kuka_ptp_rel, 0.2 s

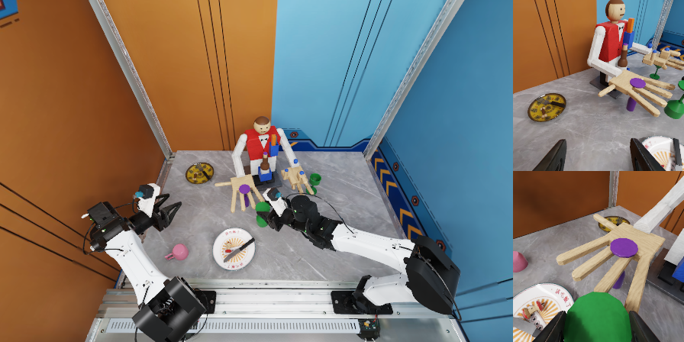R joints 49 79 45 14 -5 -1, 272 34 202, 54 76 -37, 82 -58 -1, 54. L joints 48 59 56 -59 74 61, 249 340 288, 80 -54 -25, -56 -83 0, 57. Camera -123 55 885, 64 1 -77, 0 -100 -1

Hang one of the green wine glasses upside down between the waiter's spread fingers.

R: PTP_REL {A1 -0.50, A2 0.84, A3 0.75, A4 0.24, A5 -0.42, A6 -0.17}
R: GRIP(13.4)
L: GRIP(56.2)
